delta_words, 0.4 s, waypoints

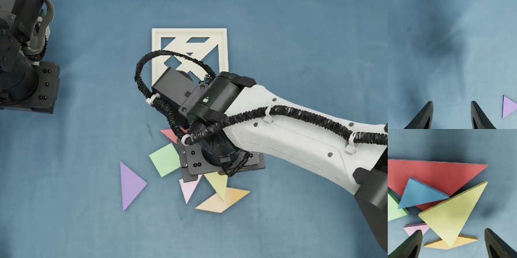R 49 821 195, 4 100 -5, 99 -4 17, 76. L -234 756 281, 1 100 8, 100 0 -9, 46. Camera 853, 1 96 30, 100 -1 0

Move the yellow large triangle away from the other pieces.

R left 8 down 15 away 9 tipaway 2 ccw 3 tipleft 3 open 1 L up 1 away 1 tipaway 0 close 1
